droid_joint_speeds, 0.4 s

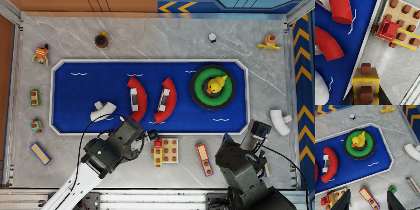R joints 32 72 83 -77 27 45, 262 -230 273, 56 -19 -80, -33 -95 -1, 53. L joints -41 95 75 -62 6 29, 242 77 115, 5 -18 -98, -94 -35 2, 31. Camera 301 -10 860, 10 -1 -100, 1 -100 1

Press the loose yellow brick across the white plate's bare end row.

[0.02, 0.02, -0.01, 0.02, 0.00, -0.02, 0.43, -0.52, 0.48, 0.73, -0.16, -0.35, -1.81, 1.00]
